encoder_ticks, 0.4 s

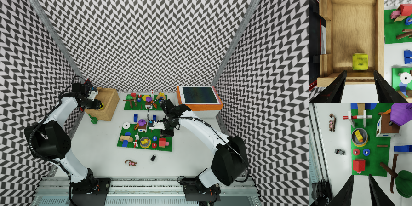R joints 30 92 77 -65 -18 -53, 247 -95 147, -3 34 -94, 100 -8 -6, 32. L joints 11 107 92 -46 8 16, 460 366 157, 47 -7 -88, -12 -99 1, 58. Camera -47 -54 795, 64 1 -77, 0 -100 -1
2393,3100,2922,1310,1843,1447,32,2170,3271,3097,1520,2136,2225,58

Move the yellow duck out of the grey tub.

2462,3241,3028,1320,1813,1267,32,2173,3256,3104,1515,2140,2225,59
